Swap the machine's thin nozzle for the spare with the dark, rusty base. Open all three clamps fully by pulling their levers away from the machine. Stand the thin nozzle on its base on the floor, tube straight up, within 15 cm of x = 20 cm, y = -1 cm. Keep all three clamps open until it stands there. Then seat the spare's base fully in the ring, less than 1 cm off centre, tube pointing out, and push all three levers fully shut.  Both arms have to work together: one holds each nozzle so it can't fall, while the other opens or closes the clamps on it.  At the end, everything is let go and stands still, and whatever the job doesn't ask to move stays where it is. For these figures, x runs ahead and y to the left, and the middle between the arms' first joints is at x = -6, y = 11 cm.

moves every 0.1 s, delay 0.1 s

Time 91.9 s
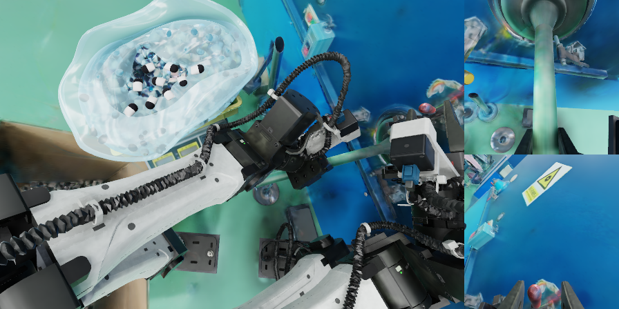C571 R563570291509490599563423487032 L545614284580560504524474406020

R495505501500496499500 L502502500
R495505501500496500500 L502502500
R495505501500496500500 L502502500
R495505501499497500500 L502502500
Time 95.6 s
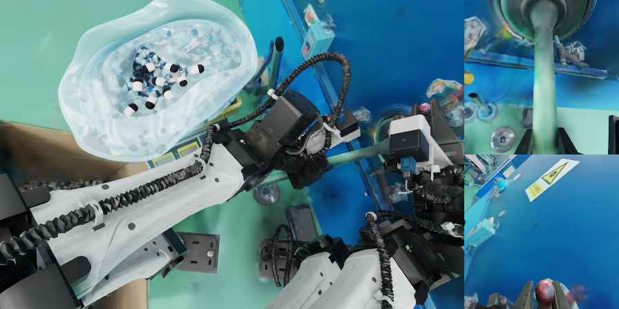C571 R567576296506490599561422488015 L545614284580560504524474406020

R499501500499499501488 L502502500
R499501500499499501488 L502502500
R499502500499499501488 L503502500
R499502501 L503502500
R499502501 L502502500
R499501501 L502502500
R499501500 L502502500
L502501500
L503502500
L503501500
L502502500
R502505501498500508490 L502502500
R504509501496501515490 L502502500
R506514502495502523490 L503502500
R508518502493503530490 L503502500
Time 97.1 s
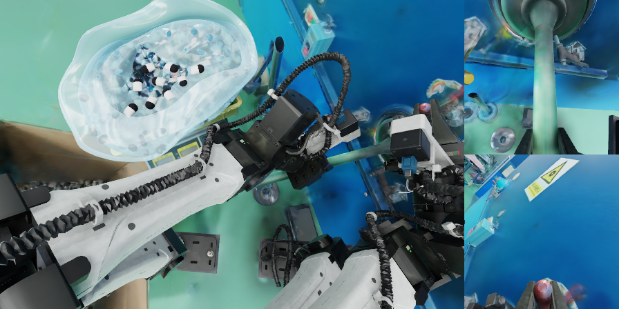C571 R567576296506490599562422489013 L545614284580560504524474406020

R509520502493503535490 L502502500
R510523502492504541490 L502502500
R510522502491505545490 L502502500
R511522502491506548490 L502502500
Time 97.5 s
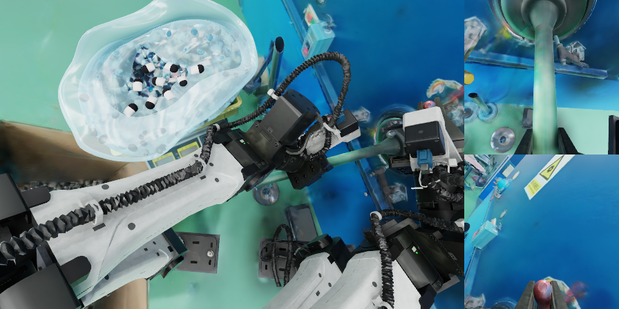C571 R568575296508493599570430490013 L545614284580560504524474406020

R511522502491507550490 L503501500
R511523501491507550490 L502502500
R510525501490507550490 L502502500
R510526500490507550490 L502502500
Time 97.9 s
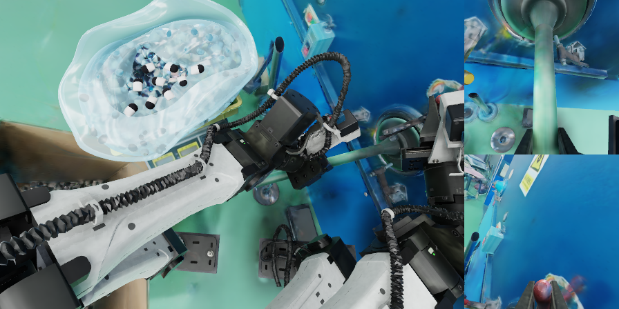C571 R571573297513500599585449489013 L545614284580560504524474406020

R508528501490507551490 L503502499
R507529500490507551490 L503501500
R505531499490508551490 L502502500
R504533499490508551490 L502502500
